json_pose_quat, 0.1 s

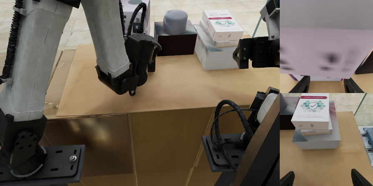R 212 -302 112, 80 0 -60, 0 -100 0, 94. L 369 -10 32, 96 -9 -26, -9 -100 0, 56. Camera -206 10 409, 71 -2 -70, -6 -100 -3
{"right": {"position": [0.212, -0.302, 0.112], "rotation": [0.000, 0.893, -0.002, 0.450], "gripper": 0.094}, "left": {"position": [0.369, -0.010, 0.032], "rotation": [0.028, 0.793, -0.038, 0.607], "gripper": 0.056}}

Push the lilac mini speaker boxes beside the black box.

{"left": {"position": [0.373, -0.022, 0.036], "rotation": [0.017, 0.791, 0.002, 0.612]}}
